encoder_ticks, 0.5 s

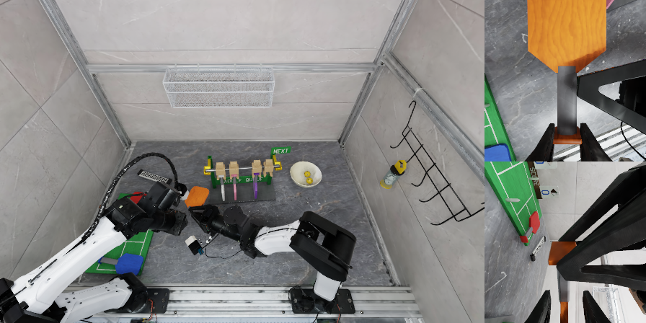R joints 60 100 41 53 -5 -91, 236 125 177, 43 89 -11, 4 11 99, 33. L joints -37 61 58 -61 -1 -18, 199 160 183, 35 -24 -90, -35 -93 12, 25. Camera -128 -44 890, 64 0 -77, 0 -100 0
2730,3188,2517,2646,1996,1008,33,1628,2745,2702,1349,2035,1843,25

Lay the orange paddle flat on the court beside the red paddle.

2703,3051,2349,2675,2107,1247,34,1816,2799,2702,1340,2051,1822,0
